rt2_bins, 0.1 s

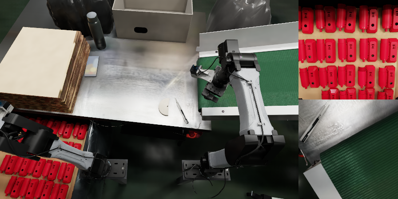R 295 -231 244, 24 0 -97, 84 -50 21, 94. L 118 595 166, 26 -2 -97, -12 -99 -1, 94. Camera -106 30 889, 47 0 -88, 1 -100 1

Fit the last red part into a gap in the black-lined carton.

0 128 128 128 128 128 128 0 128 128 128 128 128 128 1
